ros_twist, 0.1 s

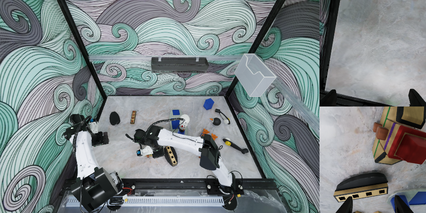R 172 69 103, 14 -13 -98, 97 23 11, 52. L 196 413 170, 25 6 -97, 27 -96 0, 94. Camera -138 68 869, 66 -1 -75, 0 -100 0

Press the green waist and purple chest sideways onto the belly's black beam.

right_twist: {linear: {x: -0.009, y: 0.029, z: 0.012}, angular: {x: -0.13, y: -0.09, z: 0.65}}
right_gripper: {position: 0.052}
left_twist: {linear: {x: 0.000, y: 0.000, z: 0.000}, angular: {x: -0.01, y: 0.02, z: 0.00}}
left_gripper: {position: 0.094}
